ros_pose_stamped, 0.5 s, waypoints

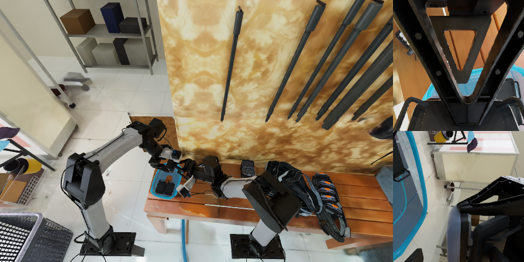R 284 31 137, 33 91 -24, 6 23 97, 63. L 299 71 140, -17 -47 -87, -94 34 0, 62. Camera -77 -63 846, 64 1 -77, 1 -100 0
right_pose: {position: {x: 0.2838, y: 0.0305, z: 0.1373}, orientation: {x: 0.127, y: 0.776, z: 0.608, w: 0.111}}
right_gripper: {position: 0.0630}
left_pose: {position: {x: 0.2994, y: 0.0706, z: 0.1402}, orientation: {x: 0.556, y: -0.791, z: 0.147, w: 0.210}}
left_gripper: {position: 0.0615}

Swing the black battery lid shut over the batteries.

right_pose: {position: {x: 0.2970, y: 0.0554, z: 0.1357}, orientation: {x: 0.141, y: 0.774, z: 0.608, w: 0.109}}
right_gripper: {position: 0.0445}
left_pose: {position: {x: 0.3000, y: 0.0711, z: 0.1401}, orientation: {x: 0.558, y: -0.790, z: 0.145, w: 0.210}}
left_gripper: {position: 0.0565}
